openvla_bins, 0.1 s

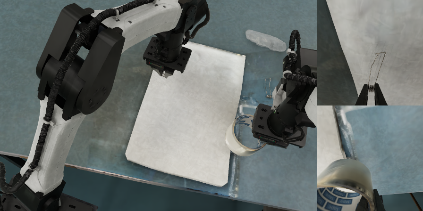R 240 75 673, -4 42 91, 95 30 -10, 8. L 16 -86 784, -6 43 90, 93 35 -11, 11. Camera 719, 4 -43 -90

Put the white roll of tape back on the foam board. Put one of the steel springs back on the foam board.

121 128 129 128 128 127 9 131 131 129 128 128 128 17
